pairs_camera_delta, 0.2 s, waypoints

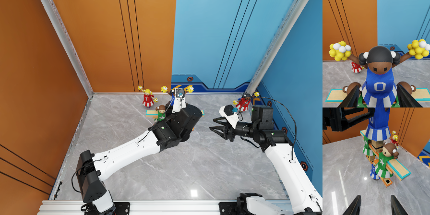R 231 75 723, -79 -9 61, 50 -67 55, 45. L 65 -17 708, -1 -59 81, 100 1 1, 56. Camera 883, 0 -64 -77

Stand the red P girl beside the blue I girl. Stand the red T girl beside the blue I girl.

R: position x=+0 y=-1 z=+0 rotation rx=+0.3 ry=+0.0 rz=-0.1 grip=+1 | L: position x=+1 y=+8 z=-1 rotation rx=-1.0 ry=+0.2 rz=+0.2 grip=+1
